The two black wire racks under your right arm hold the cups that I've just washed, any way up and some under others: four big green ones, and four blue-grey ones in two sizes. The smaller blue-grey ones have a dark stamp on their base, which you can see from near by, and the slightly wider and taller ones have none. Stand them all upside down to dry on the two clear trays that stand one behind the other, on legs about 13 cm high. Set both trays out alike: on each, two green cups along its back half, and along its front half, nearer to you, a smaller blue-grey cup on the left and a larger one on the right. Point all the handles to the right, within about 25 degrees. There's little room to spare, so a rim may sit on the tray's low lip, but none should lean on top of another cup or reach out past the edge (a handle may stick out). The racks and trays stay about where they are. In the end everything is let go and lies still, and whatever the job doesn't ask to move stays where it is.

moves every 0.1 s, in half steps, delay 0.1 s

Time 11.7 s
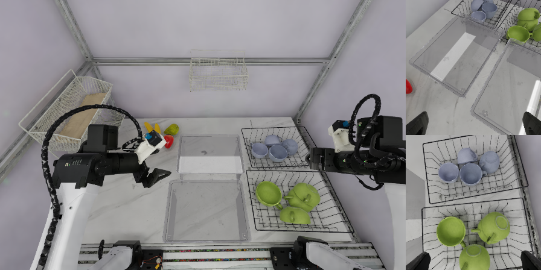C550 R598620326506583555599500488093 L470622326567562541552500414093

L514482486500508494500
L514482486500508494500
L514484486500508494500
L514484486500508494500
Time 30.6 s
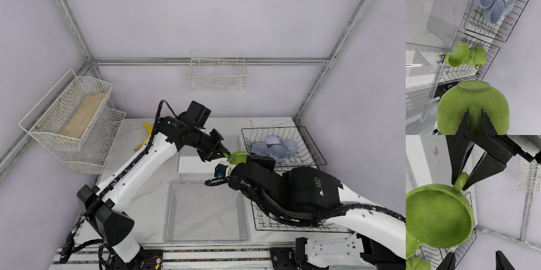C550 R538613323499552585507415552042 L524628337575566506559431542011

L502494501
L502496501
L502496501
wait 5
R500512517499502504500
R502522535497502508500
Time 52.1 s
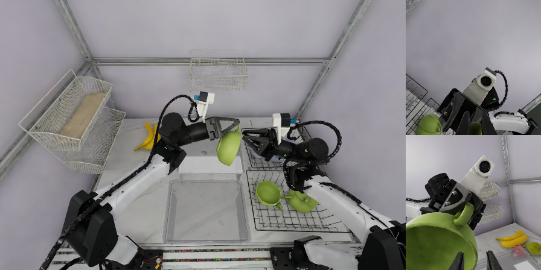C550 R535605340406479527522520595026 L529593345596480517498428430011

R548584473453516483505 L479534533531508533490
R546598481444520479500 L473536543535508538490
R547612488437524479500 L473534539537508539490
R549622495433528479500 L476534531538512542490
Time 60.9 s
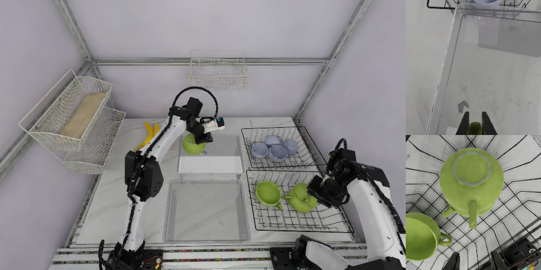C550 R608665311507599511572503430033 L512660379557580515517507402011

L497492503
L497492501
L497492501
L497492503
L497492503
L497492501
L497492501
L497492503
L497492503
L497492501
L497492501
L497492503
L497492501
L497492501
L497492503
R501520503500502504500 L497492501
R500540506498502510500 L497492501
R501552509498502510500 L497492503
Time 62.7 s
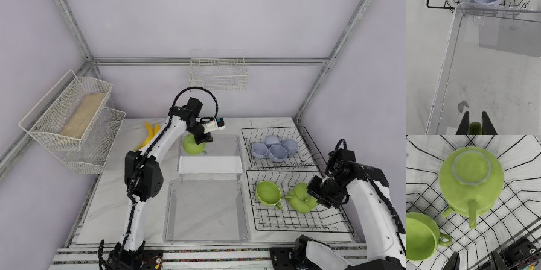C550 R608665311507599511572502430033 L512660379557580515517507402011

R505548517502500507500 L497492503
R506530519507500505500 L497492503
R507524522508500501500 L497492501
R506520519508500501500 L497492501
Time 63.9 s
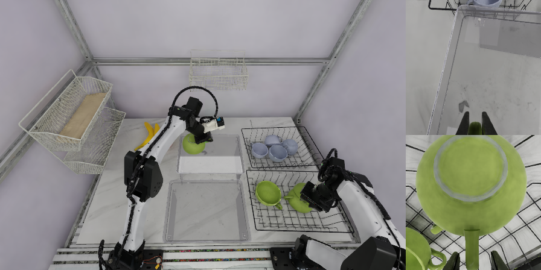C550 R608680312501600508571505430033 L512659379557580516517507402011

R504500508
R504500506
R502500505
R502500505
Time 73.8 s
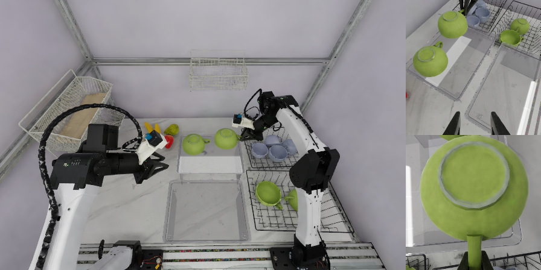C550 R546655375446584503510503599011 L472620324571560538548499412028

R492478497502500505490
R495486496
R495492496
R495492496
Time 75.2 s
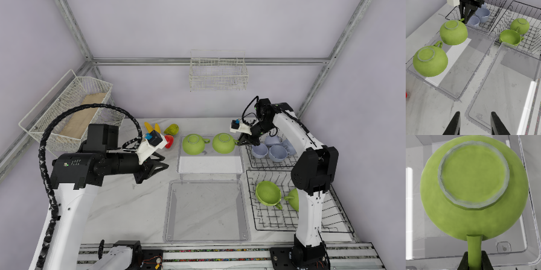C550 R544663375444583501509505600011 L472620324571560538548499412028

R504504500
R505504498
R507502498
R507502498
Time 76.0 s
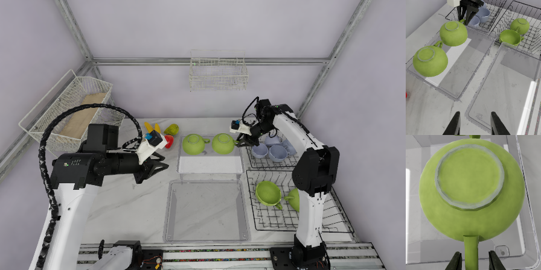C550 R543663375442581503508502600029 L472620324571560538548499412028

R511502493498504495500
R511502493498504495500
R519478494498504495500
R528456493498504495500
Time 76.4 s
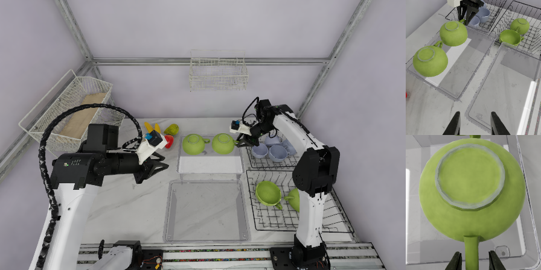C550 R543664375441581503508502600029 L472620324571560538548499412028

R541446492497508490500
R557452491497512486500
R576488484489522477500
R591512478486528469500
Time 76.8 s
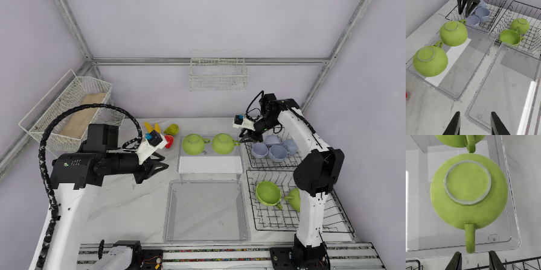C550 R546656376442581505510501599029 L472620324571560538548499412028

R604526479486536463500
R610538479486540458500
R590534487488534464500
R589538495490534462500
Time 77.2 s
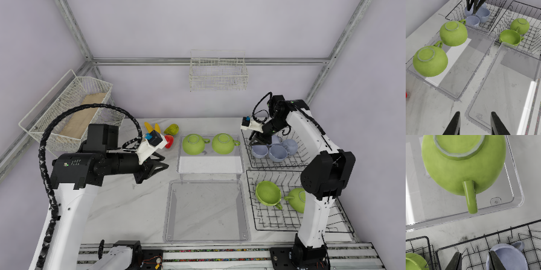C550 R557657373451587507522504598029 L472620324571560538548499412028

R596540495491536460500
R586534493493532467500
R594532494494536464500
R600534494493538461500
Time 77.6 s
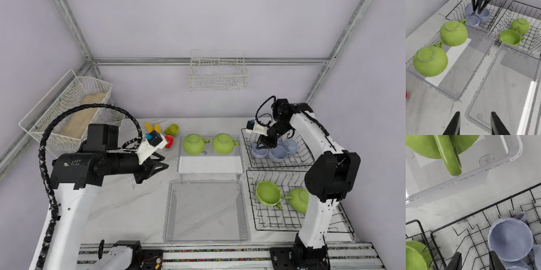C550 R568663371465593508537506593029 L472620324571560538548499412028

R586528493494532466500
R588530492494532466500
R586530491494532466500
R587530490494530466500
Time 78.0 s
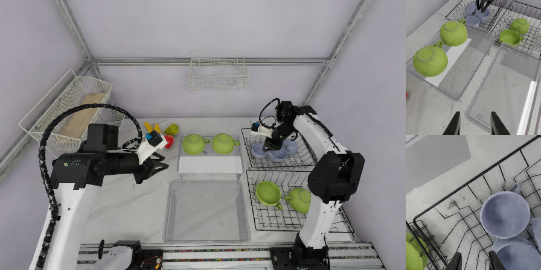C550 R576666371476597509548504588029 L472620324571560538548499412028

R571520492496524471500
R564514494497522473500
R558512492496520475500
R559514490496520475500
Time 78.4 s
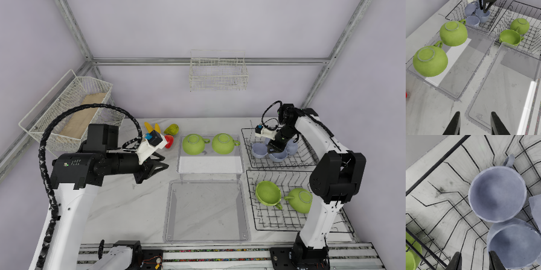C550 R584670370487599508557501582029 L472620324571560538548499412028

R557514489496518477500
R553512490496516477500
R550508491497516480500
R548510490497516480500
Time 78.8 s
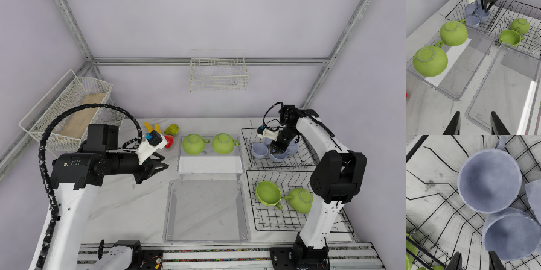C550 R588672370492599508562499579029 L472620324571560538548499412028

R549512488494516481500
R545510489496514482500
R538508490495510483500
R533508491497508486500
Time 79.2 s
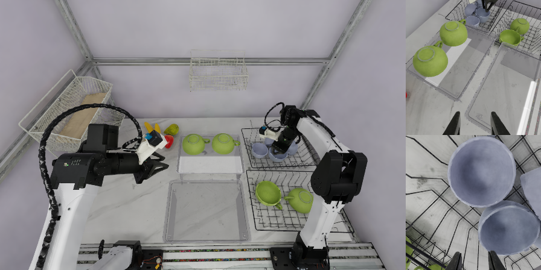C550 R590672370495600508565497576029 L472620324571560538548499412028

R531506490497508486500
R529506490497506486500
R529506490497506486500
R529506490496506488500
R529506490496506488500
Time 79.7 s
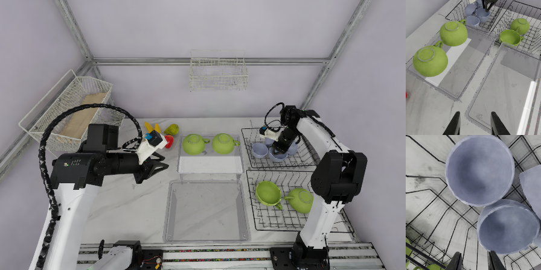C550 R591673370497600508565496576029 L472620324571560538548499412028

R528506489496506488500
R528506489496506488500
R528506489496506488500
R528506489496506488500
R528506489496506488500
R524504492498506489500
R517500494499504491500
R510498497
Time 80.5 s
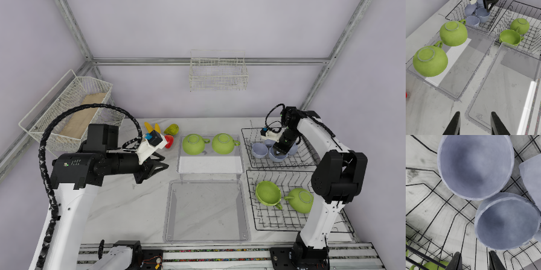C550 R593674369500600506566495575029 L472620324571560538548499412028

R504496500
R503494499
R503494499
R503496499
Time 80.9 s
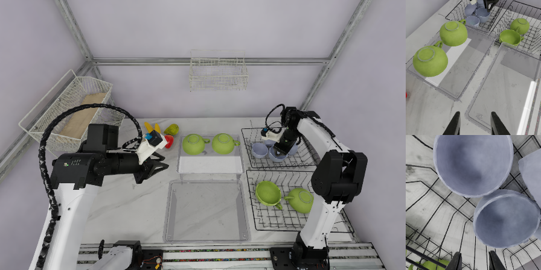C550 R594674369502600506567494574029 L472620324571560538548499412028

R502496501
R502496501
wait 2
R502496501
hold
R497514503503508499500
R493534508507514498500
R490548509507514498500
R491548514509512499500
R490532520511508498500
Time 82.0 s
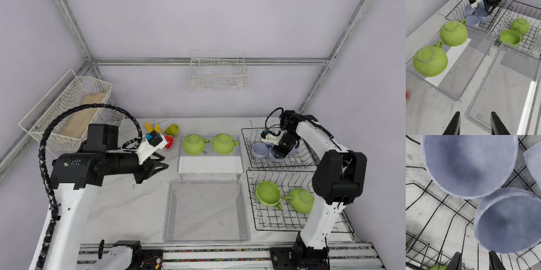C550 R595679368503600506571494570029 L472620324571560538548499412028

R490526522509504499500
R489522519507502498500
R490522515
R491526507
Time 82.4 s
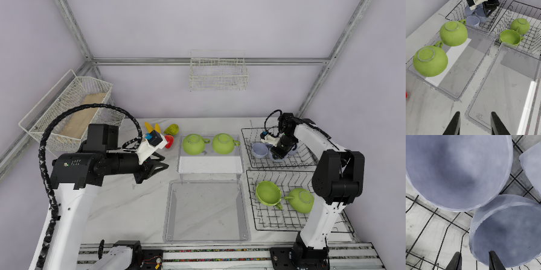C550 R595682370504599509574491567029 L472620324571560538548499412028

R492528505
R492528505
R491532507
R490530505
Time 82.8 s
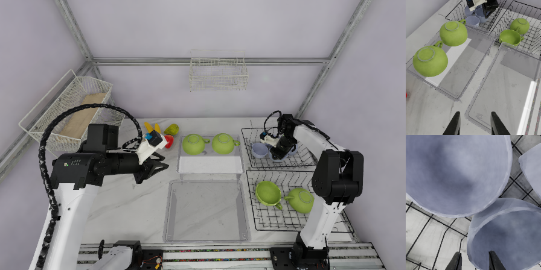C550 R595684370505599511574489566029 L472620324571560538548499412028

R490528503
R491526501
R492526499
R490524498
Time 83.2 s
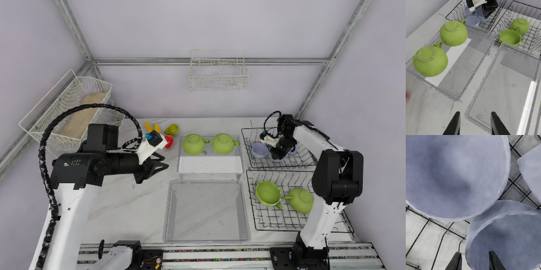C550 R595684371505599512574488566029 L472620324571560538548499412028

R490524498
R490524498
R490524498
R490524498
R492524499
R494520498
R499512497
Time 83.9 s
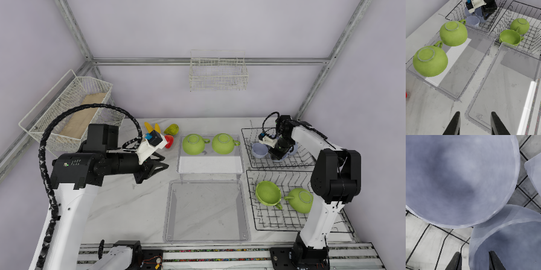C550 R594686371505599511573489567029 L472620324571560538548499412028

R500504500
hold
hold
hold
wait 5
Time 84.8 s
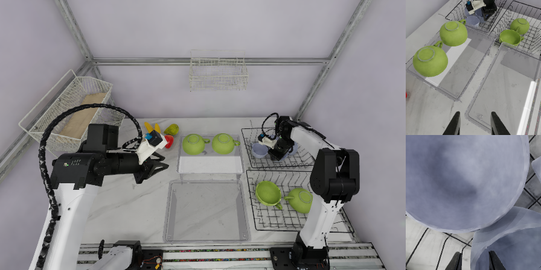C550 R594688371505599510573490567029 L472620324571560538548499412028

hold
R499500502502500501471 L517496495484498496540
R499498502502500501471 L534494494469496491540
R500498500502500501490 L548490490457496488540
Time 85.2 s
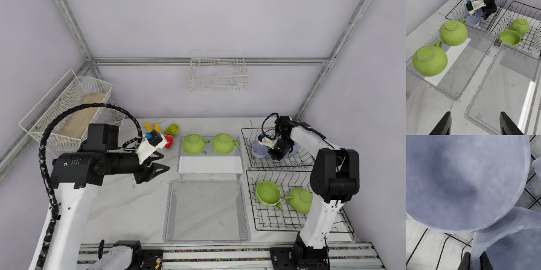C550 R593688371504599510573490567009 L472620324571560537549496413057

R504500501501498498494 L554490486451494488525
R504500501501498498494 L551490483447490489516
R504498501501500498494 L552490481445488488500
R503470492 L550490480445488488500
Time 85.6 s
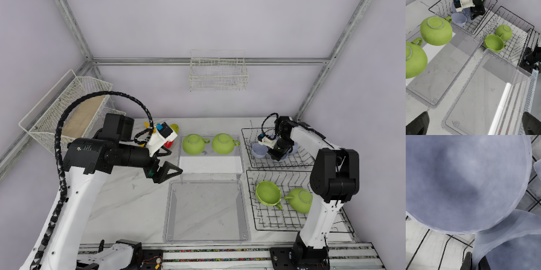C550 R593688371504599510574491567007 L481618323575562523548474416091

R502442484502498501494 L550490480445490488500
R503434482 L539492482457492490500
R498408476506498502494 L539490482457494488500
R495382479514498503494 L542488479457494488500
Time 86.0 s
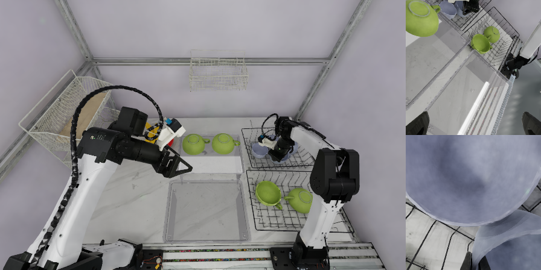C550 R593687368504600505573493567007 L488617322577563512550453427091

R493380485518498504494 L539486480464496489500
R482378480524496509494 L541488481462496488500
R472384472525496513494 L541486481462496488500
R468396467524494515494 L540486483464496489500
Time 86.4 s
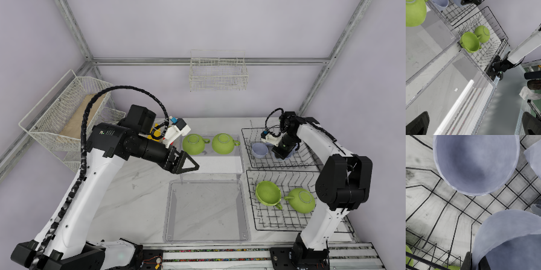C550 R592674365503599511573491567007 L493616321580560504549438439091

R460402458527494521494 L542484484462498488500
R454410451528494523494 L542484484462496488500
R452414452530494524494 L543482486464498489500
R446410456533492525494 L546482485462498488500
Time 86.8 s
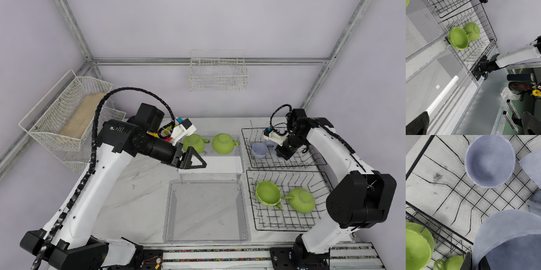C550 R587662358495598521573490568007 L498616319582556495548426452091

R444408462538492529494 L547480488462496486500
R445416469538494529494 L545482487464496487500
R443416470540494530494 L545482487464496487500
R440414471542492531494 L547486488461498485500
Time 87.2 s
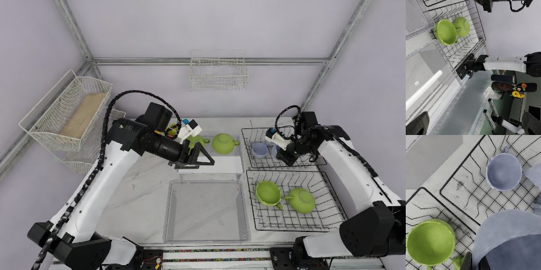C550 R581653350484593532572489568007 L504613318585551488545417467091

R443418475540492530494 L547490490462498488500
R441414474544492531494 L548494490459498489500
R440412473546492532494 L549492488457498488500
R444420479544492531494 L544494491462498488500
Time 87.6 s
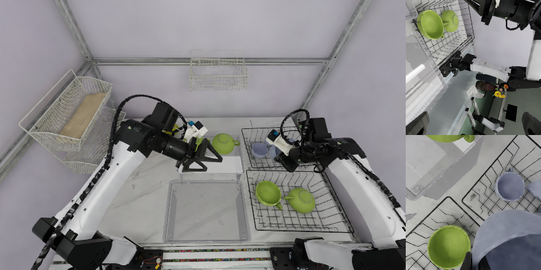C550 R574645342473586543572488569007 L510611316588543482540410483091

R441416476546492532494 L546492491460498487500
R438414477549492535494 L548488490458498487500
R443420481544492531494 L545484489464498487500
R442412478550492533494 L532484488476500489500
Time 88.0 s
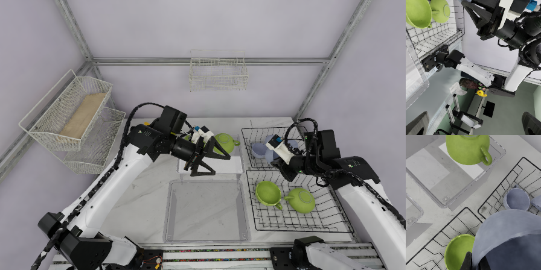C550 R566639334462576552571487569007 L516612316591535477537407503091

R440408478553494537494 L516482491490500492500
R447418482548494533494 L508482490498502493500
R447410481551496534494 L505486487500504496500
R445404482554498537494 L504488484
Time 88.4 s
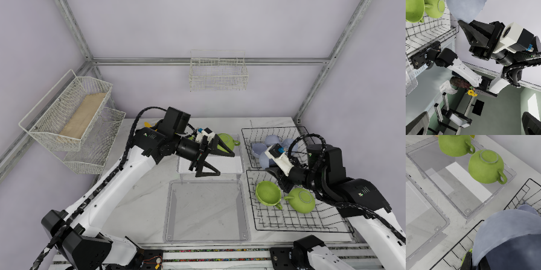C550 R558635327451564559569487571007 L519611317592531476534407511091

R454414487550500531494 L504490484
R455406483553500537494 L503490486
R453398483557504542494 L503490486
R463406491552504538494 L503490486
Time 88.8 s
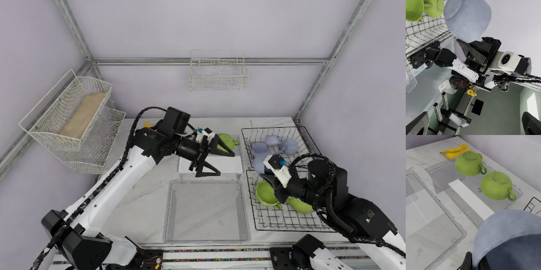C550 R551632320443552564567484573007 L519611316592531475534407511091

R459404483552504543494 L503490486
R461392484557510549494 L503490486
R467398486552508545494 L502490488
R468392482551510551494 L502492490
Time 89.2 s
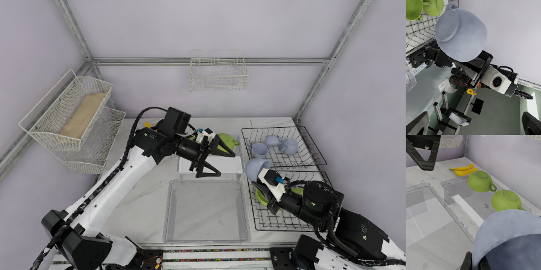C550 R541631311433535566562478575007 L519611316592530474534407511091

R480388490549516557494 L500492494
R481392487544512555494 L500494496
R488392487541512556494 L500492496
R498390495539516555494 L500492496
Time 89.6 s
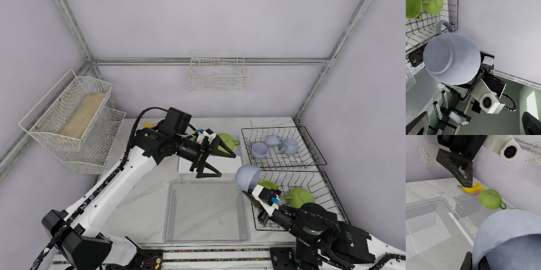C550 R533630306429519567562473574007 L520611315592530474534407511091

R496396488536512552494 L500492496
R502402490531508548494 L500492496
R506404496526510546494 L500492496
R508412496523508543494 L499494497
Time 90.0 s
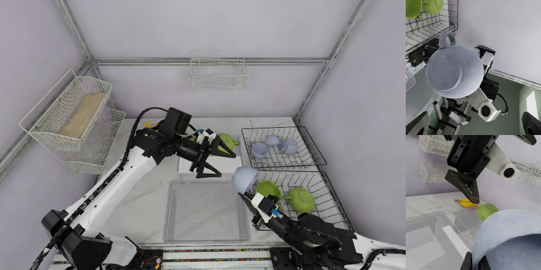C550 R529628303428506569565471570007 L520611315592530474534407511091

R505418491521506542494 L499496497
R508424490520504539494
R508426490518504539494
R510426491518504539494
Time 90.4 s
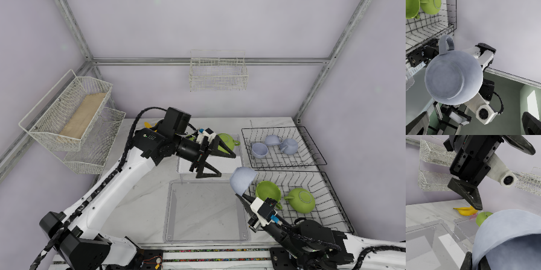C550 R527626302428497569567470568007 L519610315592530474533406510091

R514426492514504537494
R518428496513504535494
R522428499510504531494
R521432501508504531494
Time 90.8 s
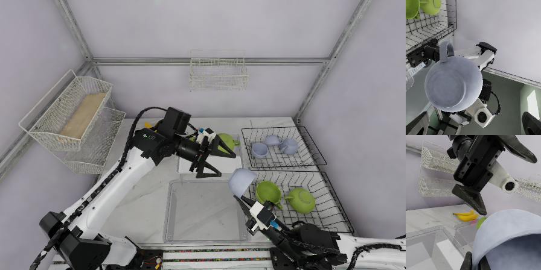C550 R526625300428491569568470566007 L520610315592529474533406510091

R519438501507502528494
R520442499507502526494
R520442499507500526494
R520444499505500525494
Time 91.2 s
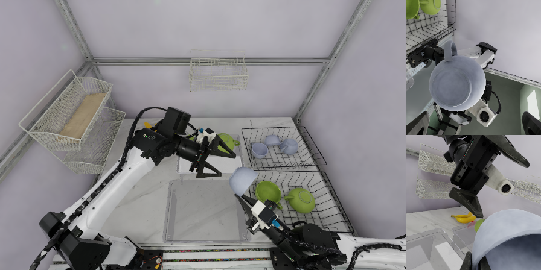C550 R526624301430489570570471565007 L520610315592529474533406510091

R518444498506500524494
R518444498506500524494
R518444498506500524494
R518444498505500525494
R518444498506500524494
R518444498505500525494
R518444498505500525494
R518444498505500525494
R518444498505500525494
R518444498505500525494
R515448499506500524494
R513456499506500519494
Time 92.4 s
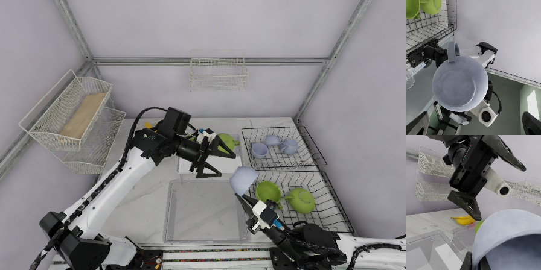C550 R526622301430487570570472565007 L520610315592530474533406510091

R509464499505500515494
R507472498502500511494
R505476498502500511494
R507476498502500511494
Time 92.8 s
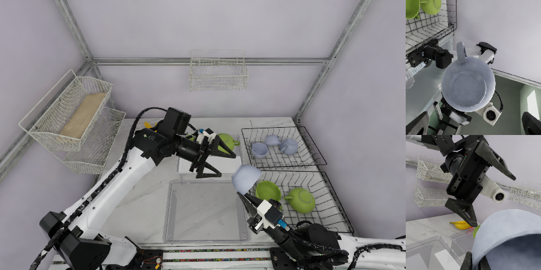C550 R527620301431483570572474565007 L520610315592530474533406510091

R506476500502500511494
R506478500501500509494
R506480500501500509494
R505480498501500509494
R504480500501500509494 L515502493499498502500
R506480500501500509494 L533506485499496502500
